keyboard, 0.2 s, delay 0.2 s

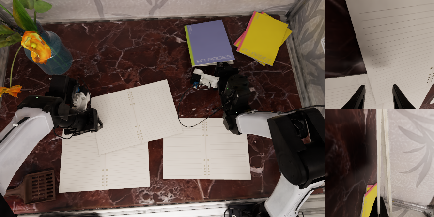R 216 686 371, -5 25 97, -3 -97 25, 2. L -215 715 143, 26 97 2, 96 -26 14, 41. Camera 758, 2 96 28, 100 -2 0

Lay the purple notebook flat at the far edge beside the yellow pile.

R> d1 f21 s5 k3 l1 x2 L> d1 r1 x1
